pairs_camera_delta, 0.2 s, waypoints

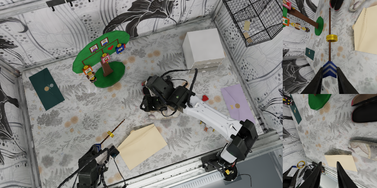R 19 56 966, -52 25 82, 85 4 53, 37. L -182 228 893, -2 -47 88, 59 71 39, 31. Camera 1112, 0 -28 -96

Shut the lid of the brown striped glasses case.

R: position x=+34 y=-27 z=+27 rotation rx=+8.5 ry=+11.4 rz=-3.5 grip=-1 | L: position x=+0 y=+0 z=+0 rotation rx=+0.0 ry=+0.1 rz=+0.0 grip=-31
